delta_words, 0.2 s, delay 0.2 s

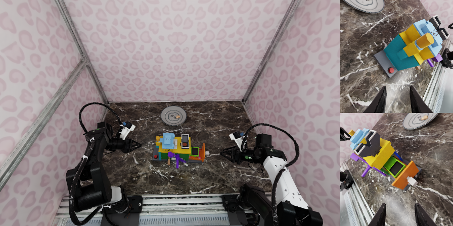R 280 713 348, -75 53 40, 65 48 59, 37. L -176 706 389, 77 58 26, 61 -55 -57, 35. Camera 874, 0 75 66, 100 0 0

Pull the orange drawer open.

R right 3 away 1 cw 1 tipright 2 open 1 L right 0 tipaway 0 open 1
